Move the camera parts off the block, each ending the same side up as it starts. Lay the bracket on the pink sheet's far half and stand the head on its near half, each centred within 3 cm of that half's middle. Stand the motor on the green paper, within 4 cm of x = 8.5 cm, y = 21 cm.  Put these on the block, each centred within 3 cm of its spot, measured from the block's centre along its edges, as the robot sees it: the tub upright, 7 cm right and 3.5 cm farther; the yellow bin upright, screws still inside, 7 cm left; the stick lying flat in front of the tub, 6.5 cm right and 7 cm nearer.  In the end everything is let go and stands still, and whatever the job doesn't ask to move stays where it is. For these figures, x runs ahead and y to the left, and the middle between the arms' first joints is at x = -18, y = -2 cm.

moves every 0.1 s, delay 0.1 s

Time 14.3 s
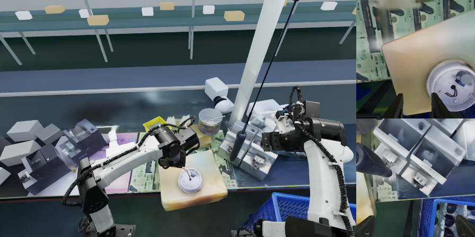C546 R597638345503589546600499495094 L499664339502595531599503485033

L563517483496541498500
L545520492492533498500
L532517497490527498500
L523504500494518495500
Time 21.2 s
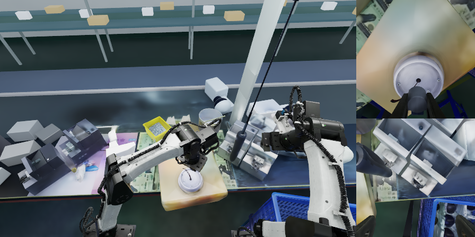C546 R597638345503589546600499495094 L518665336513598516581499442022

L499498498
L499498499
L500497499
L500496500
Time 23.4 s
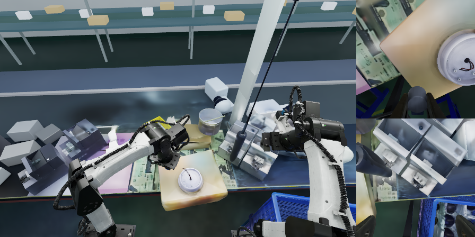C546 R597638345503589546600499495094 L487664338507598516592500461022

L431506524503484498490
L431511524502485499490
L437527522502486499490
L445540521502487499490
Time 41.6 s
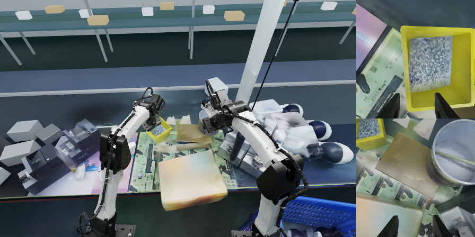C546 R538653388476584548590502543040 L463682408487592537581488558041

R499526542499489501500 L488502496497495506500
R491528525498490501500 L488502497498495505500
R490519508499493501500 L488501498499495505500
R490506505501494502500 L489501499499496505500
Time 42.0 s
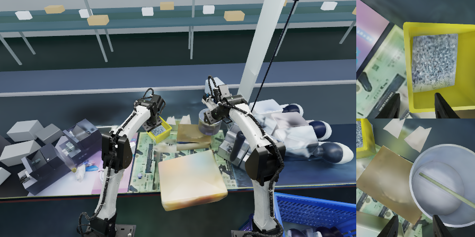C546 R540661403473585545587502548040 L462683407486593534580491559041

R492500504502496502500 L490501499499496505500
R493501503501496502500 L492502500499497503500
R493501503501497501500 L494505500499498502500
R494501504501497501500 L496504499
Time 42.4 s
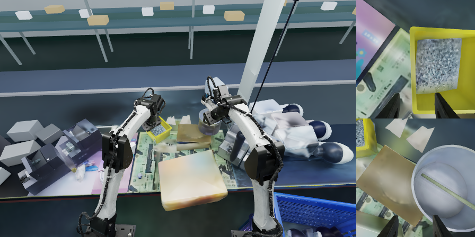C546 R540661403471585545586503550040 L460682407482592534579493561041

R495501504 L498503500
R495501504 L500502499
R496500503 L501503499
R497499502 L501502499
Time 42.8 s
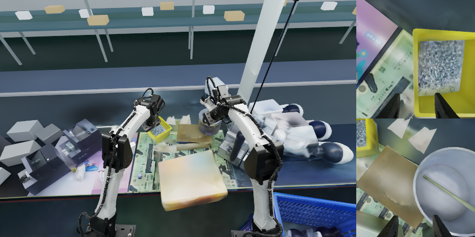C546 R539662404470584545585503552040 L460682407481592533578494562041

R498498501 L501503499
L501502499
L501502499
hold
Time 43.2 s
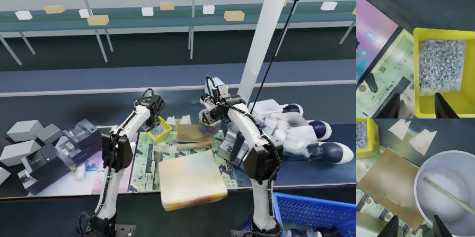C546 R538661404469584545585503552040 L459683407481592533578494562041

hold
hold
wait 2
R496510507501502501500 L498512505
R491520515501504501500 L495524509
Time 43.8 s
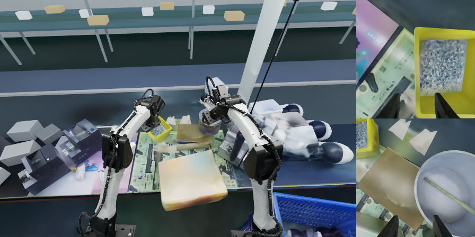C546 R538662404469584545585503552040 L459683407481593532578495562041

R486532524502506501500 L492537515
R484544528500509501500 L491542522502499499500
R490540524500510500500 L494537523503500499500
R496531520500510500500 L498528521503501499500
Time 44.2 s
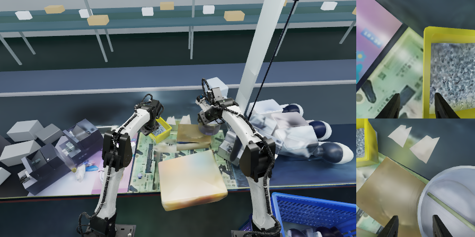C546 R533667410468582548585503552040 L456693408479593529577498564041

R502516512501508500500 L501513516504502498500
R505507508501507500500 L503503512504502498500
R506505504500505499500 L502499510504502498500
R506507502499505499500 L502499507503502499500
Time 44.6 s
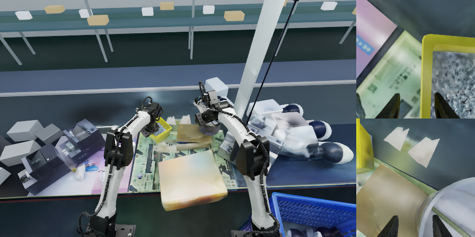C546 R530673414468581550587504549040 L455700411479593530576497565041

R507507501499505498500 L502499506502502499500
R507507501499505498500 L502498506502502499500
R506508500499504498460 L502498506502502499460
R504507499498502499460 L501498505502502499460
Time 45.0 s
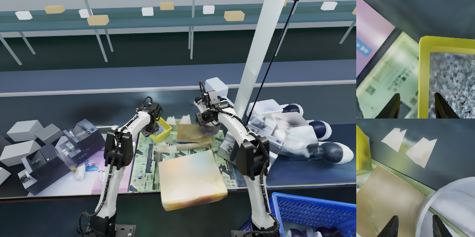C546 R531674415470581551589503546029 L455700412479593531577496564030

R502504498499501500482 L502498503501501499481
R501504497498500500492 L499502498
R501504497498499499492 L499501498
R501504497498499499492 L499501498
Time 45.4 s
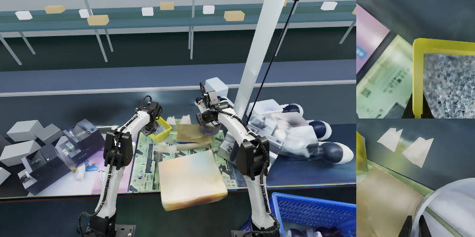C546 R532674415472581552590503544008 L456699413481593533577493564004

R501494495 L499491498499501501496
R501485493 L499481498500501500496
R501474491497499499492 L499464496502501498496
R500465490497499499492 L499447494503500496496
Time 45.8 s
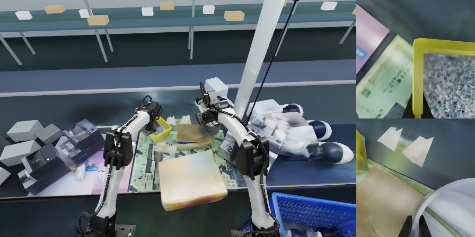C546 R532674415472581551590503544008 L456699413481593533577493563004

R499465493 L497433488505500495497
R499467495503499500492 L497418484507500494497
R499471496504499501492 L499409484511500492497
R498473499505499501492 L500400485515500491497
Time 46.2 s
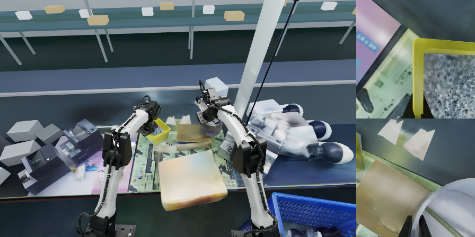C546 R532672413474585545590504544008 L454697409482595526577497563004

R497471502507499502492 L503407494518499491497
R496469505508499502492 L504420501518499492497
R496471505508499502492 L505436505516498493497
R497476505507499502492 L505448506514498493497
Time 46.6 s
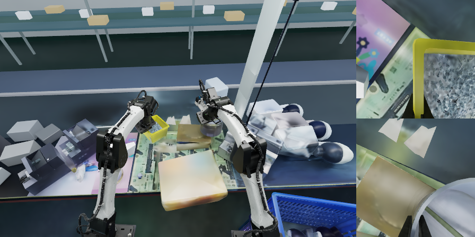C546 R532670412474586545590504544008 L453685404484595527578495563004

R499488502504499501492 L505450506514499493497
R500493501 L506449508515498493497
R501493501 L505450509515498494497
R501494501 L504452509515498494497
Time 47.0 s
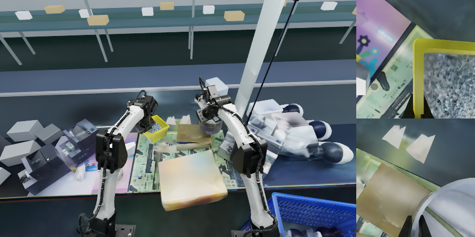C546 R532667412473584547590504544008 L453684403485595527578495562004

R501494501 L504458509513498495497
R501494501 L504468509511499496497
R501493500 L503481509508499497497
R501493500 L502495506504500499497
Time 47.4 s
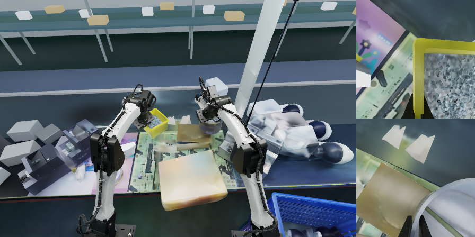C546 R531668413473584547589504545008 L454672404488592536577485562004

R501492500 L502504505
R501493500 L502506504
R501496500 L501506504
L501506503
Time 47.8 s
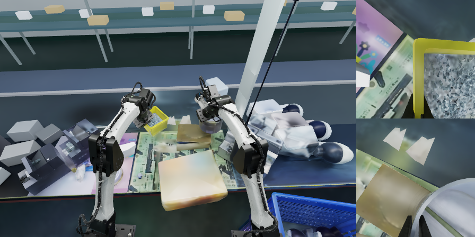C546 R532665413473583548589503545008 L454671405489592539576483562004

R501502500 L501506502
R501503501 L500507501
R501503501 L500507500
R500503500 L500507499
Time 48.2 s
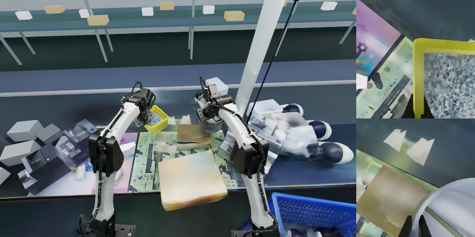C546 R532665412473583549589503545008 L454670406489591540576482562004

R500503500 L500507499
R500503500 L500507499
R500503500 L500507499
R500503500 L500507499
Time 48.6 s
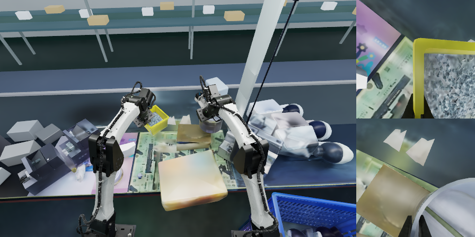C546 R532665412473583549589503545008 L454670406489591540576482562004

R500502500 L500507499
R500502500 L500506499
R500502500 L500505500
R500502500 L500504500
R500502500 L500503500
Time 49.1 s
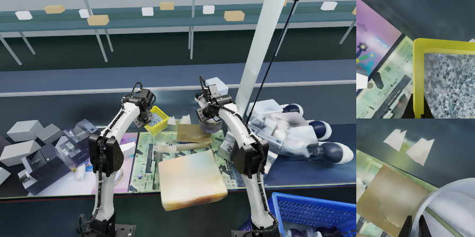C546 R532665412473583549589503545008 L454671406489591539576482562004

R500502500 L500503500
R498502492 L504503491499502500497
R495502483500498500492 L508502481499504500497
R491500466500496500492 L515498463499508500497
R484488455503494501492 L521482447502512500497
R477476448507492503492 L530462437506516498497
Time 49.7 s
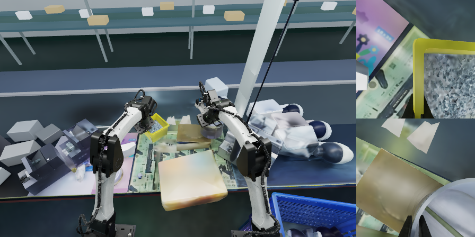C546 R533672407474586543589504545008 L454681402487594533577489563004

R473472446509491504492 L535451437510518496497
R475476444508491504492 L534454439511518495497
R479484444506492503492 L531466438508517495497
R482491443504492502492 L528479435504516497497
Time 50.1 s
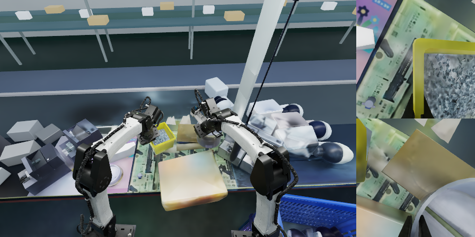C546 R525667385468585543583503555008 L465675378494593537588487546004

R484495442503493502492 L527485433502516498497
R487496441502494502492 L527486433502516498497
R489496441502494502492 L526483433503515498497
R491500441502495502492 L524486434503513497497
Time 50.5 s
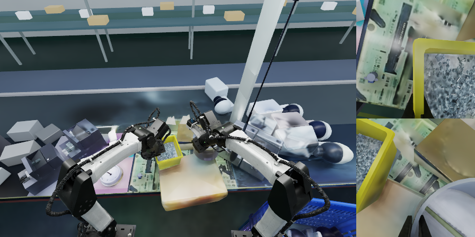C546 R520666364463584539576504565008 L475674357502593537595487527004

R492505442502496501492 L521492434502510498497
R494517458 L510506450502504500497
R496526474 L501517468
R499526494502504501492 L492517488503495501497
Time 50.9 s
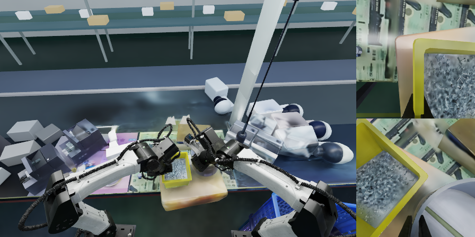C546 R518668344458584536570504571008 L485675337511593535598485510004

R500522503502505501492 L491511501504493500497
R498509506503504502492 L493501506505494499496
R496500507504504502492 L492500504504495501497
R498499505503503501492 L491499502503496501497
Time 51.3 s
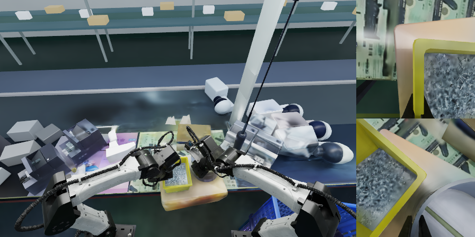C546 R518675343459584536571504570008 L485680335511592537598484512004

R499501503502503500492 L491499501502497502497
R500502502 L490499500501497502497
R500502501 L490499500501497502497
R500502501 L491499500501497502497
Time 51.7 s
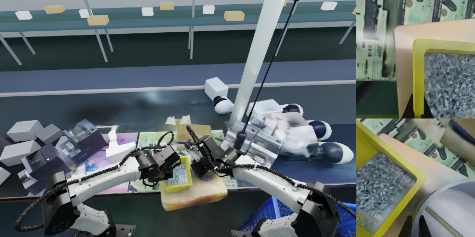C546 R518674344459583538571503570008 L485680335511592537598483512004

L491499500501497502497
L492499500501498503497
L493499500501499503497
L494499500
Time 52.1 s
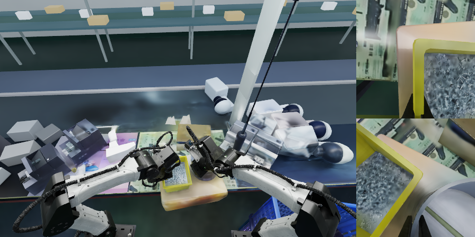C546 R518675344460583539573503568008 L484680335511592538597482514004

L494499500
L495499499
L496500499
L498500499
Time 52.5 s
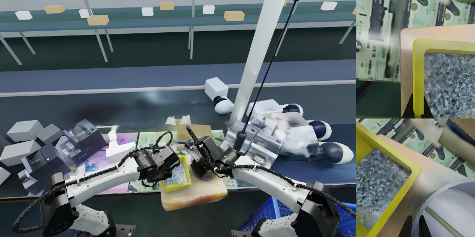C546 R518675344460583540573503568008 L483679336509591539597484515004

hold
hold
hold
R500500499499500500518 L500500499499501500522
R500500499499500500518 L500500499499501500522
